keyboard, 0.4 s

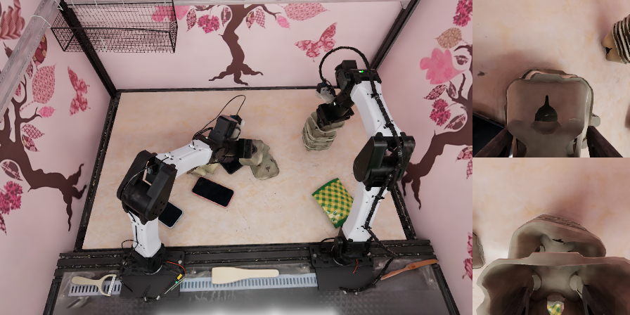R 325 755 569, -9 99 14, 94 4 33, 49. L 39 834 502, 57 73 37, 82 -48 -31, 68. Camera 917, 0 87 49, 100 0 0

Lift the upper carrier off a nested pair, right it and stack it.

R> a5 f20 s1 k1 e8 z16 L> x11
